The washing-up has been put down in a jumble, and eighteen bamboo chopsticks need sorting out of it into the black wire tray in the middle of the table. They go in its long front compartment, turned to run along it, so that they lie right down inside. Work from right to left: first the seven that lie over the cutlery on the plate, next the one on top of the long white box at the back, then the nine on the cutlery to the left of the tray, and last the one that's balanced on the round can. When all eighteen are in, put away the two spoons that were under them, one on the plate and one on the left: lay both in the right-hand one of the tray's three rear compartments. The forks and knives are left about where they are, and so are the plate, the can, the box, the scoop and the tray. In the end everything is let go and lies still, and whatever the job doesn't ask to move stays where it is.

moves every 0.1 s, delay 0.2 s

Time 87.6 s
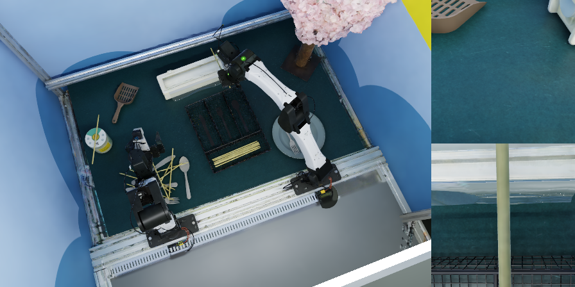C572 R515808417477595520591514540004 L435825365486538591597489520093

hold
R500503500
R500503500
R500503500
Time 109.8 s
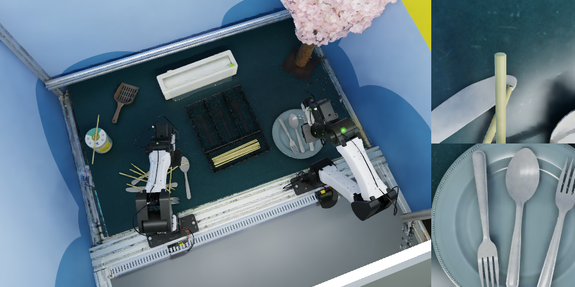C572 R589793359486593534594502535022 L461832337498599513600503498015

hold
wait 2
L500505500
L500510501
L500513502
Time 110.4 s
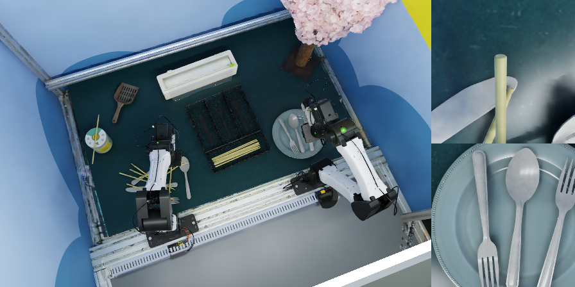C572 R589793359486593534594502535022 L461833337498599512600503498015

L500513503
L500510504
L500508505
L500504504
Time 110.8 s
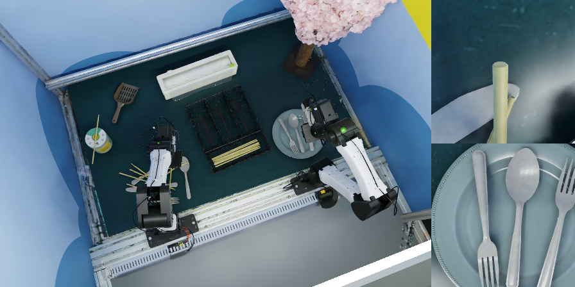C572 R589793359486593534594502535022 L461837337498599510600502499015

L500501503
L500500502501500500485
L500499502500500500485
hold
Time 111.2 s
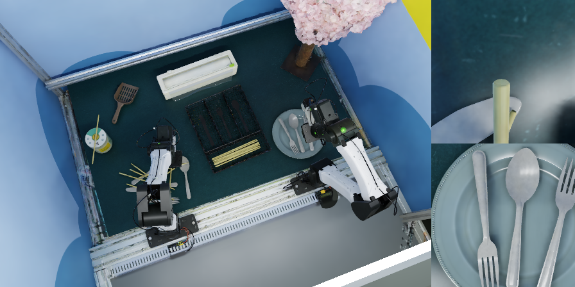C572 R589793359486593534594502535022 L461839337498599511600502499015

hold
hold
hold
L500488501
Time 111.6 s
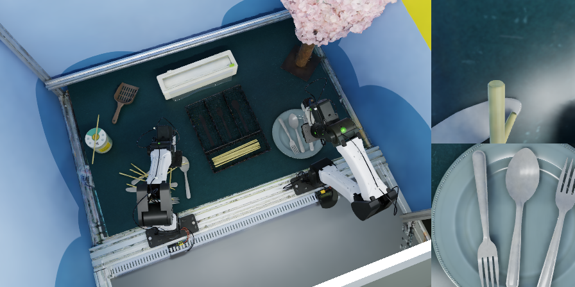C572 R589793359486593534594502535022 L461839337498599511600502499004

L500477501
L500452502
L500431501
L500432498
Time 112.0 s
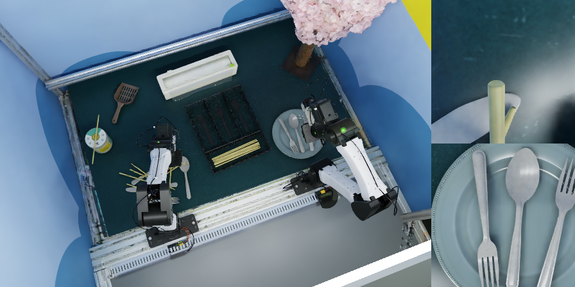C572 R589793359486593534594502535022 L461836338498599510600502499004

L501445490
L501473483495500500497
L501489483495500500497
L500494488497500500497
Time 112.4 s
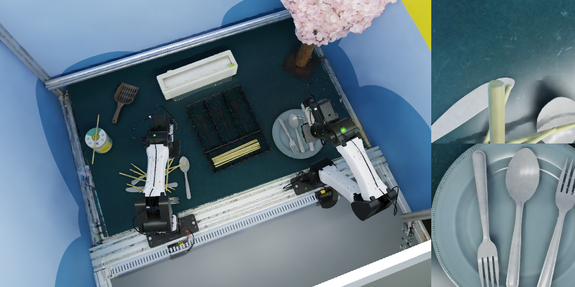C572 R589793359486593534594502535022 L461817342497599515600503499004

L500494494
L500493497
L500493498
L500493499
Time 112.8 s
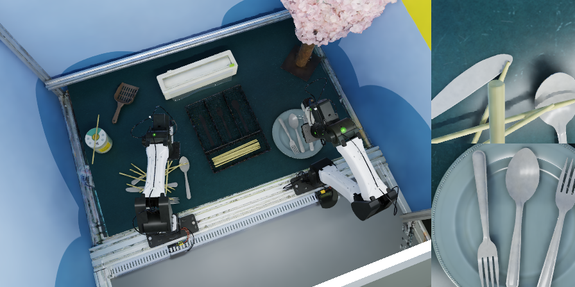C572 R589793359486593534594502535022 L461817338498599510600503499004

L500494500
L500496501
L500498502
hold
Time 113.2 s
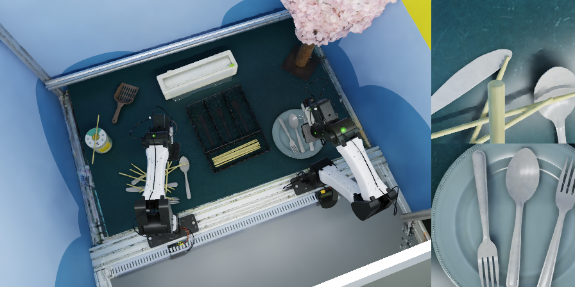C572 R589793359486593534594502535022 L461815338498599511600503499004

hold
hold
hold
L511502501499503500497
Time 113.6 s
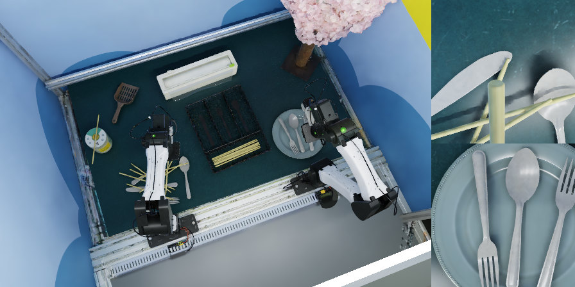C572 R589793359486593534594502535022 L461814338498599511600503499004

L522502503499506501497
L547502507498515501497
L566504510497523502497
L578506512496530503497
L580508510495533504497
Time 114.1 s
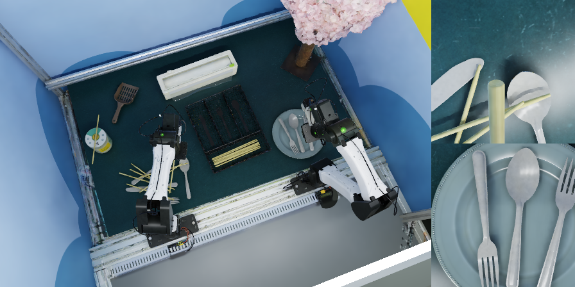C572 R589793359486593534594502535022 L467814339497599512600504491004

L578507510494536504497
L577507510494539505497
L577507509494541505497
L577509507494542505497
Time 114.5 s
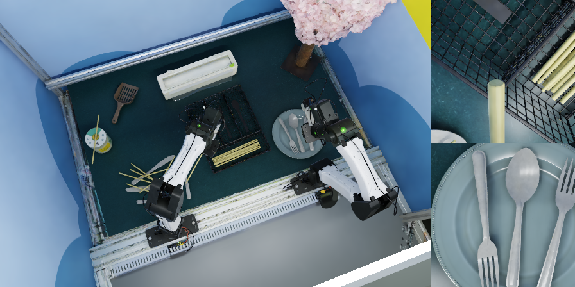C572 R589793359486593534594502535022 L499814345500599510587505451004

L575511505494539504497
L572513504493536504497
L556528500493527504497
L539543496493518505497
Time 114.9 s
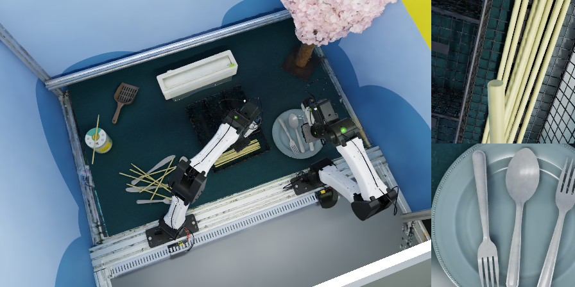C572 R589793359486593534594502535022 L527814351502600509560506420004

L515557490493510505497
L505561492495506503497
L501553495497503501497
L504543499
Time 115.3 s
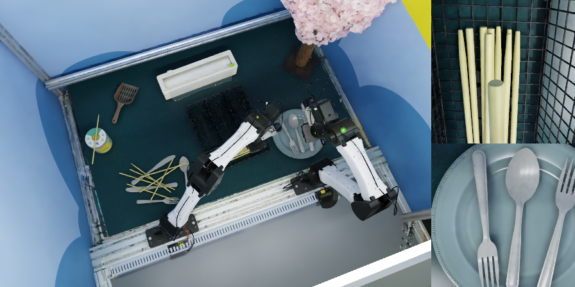C572 R589793359486593534594502535022 L540825351499600505544505410004

L507526503501502498497
L506519502
L503515499
L501515497498502501497
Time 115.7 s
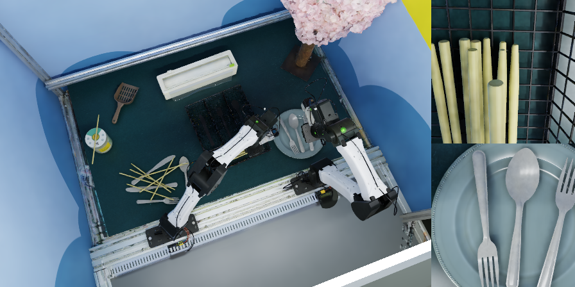C572 R589793359486593534594502535022 L539834351499600504544504410004

L500515495497502502497
L499515495497502502497
L499515495497502502497
L499511495497502501497
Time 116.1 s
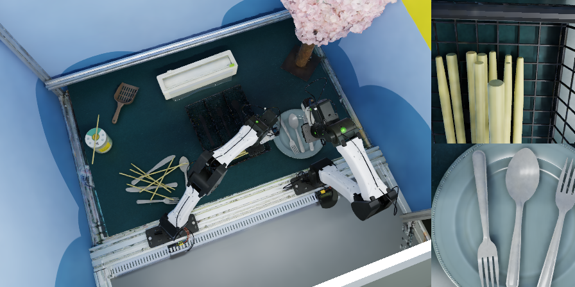C572 R589793359486593534594502535022 L540834352501600506543505410004

L500506497
hold
L502499499
hold
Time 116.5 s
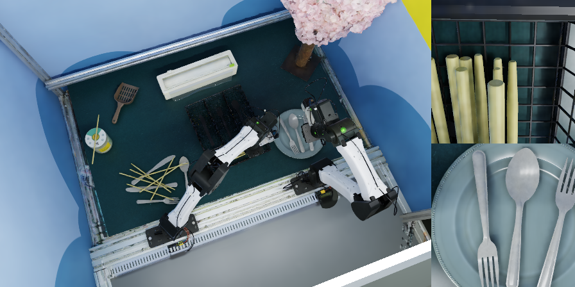C572 R589793359486593534594502535022 L540838351498600504542504409004

hold
hold
hold
hold
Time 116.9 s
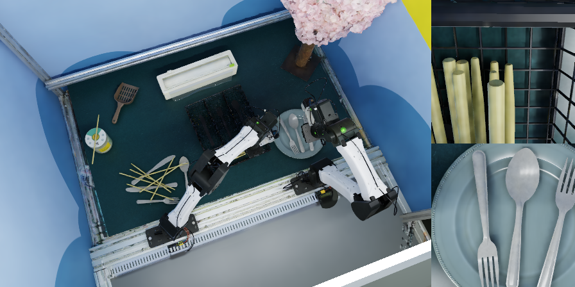C572 R589793359486593534594502535022 L540838351499600503541503409004

L500499500500499500514
L499499500500499500512
L499499500500499500509
hold
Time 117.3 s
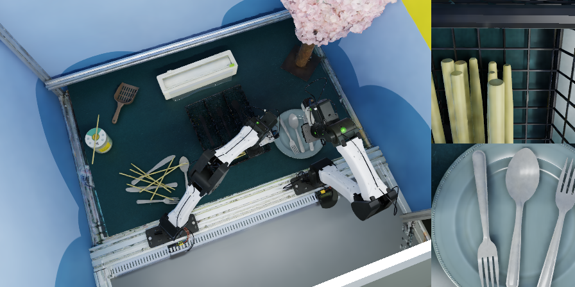C572 R589793359486593534594502535022 L540838351500600503541503409010

hold
hold
L499490500
L499481500
